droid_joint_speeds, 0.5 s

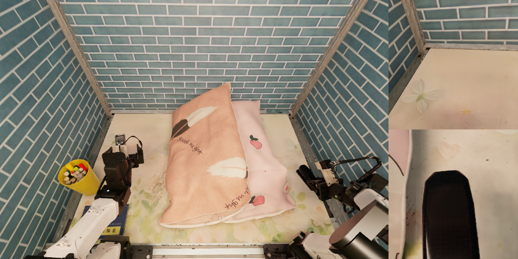R joints -52 77 38 -30 -41 -59, 248 -447 97, 69 17 -70, 25 -97 1, 33. L joints -4 62 24 22 -18 4, 351 334 196, 93 25 -26, 22 -96 -15, 96. Camera -57 59 801, 64 -1 -77, -1 -100 1

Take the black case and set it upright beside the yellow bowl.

[0.02, 0.05, 0.70, -0.85, -0.16, -0.40, 1.00, 0.02, -0.35, 0.25, -0.57, 0.40, 0.23, 0.00]
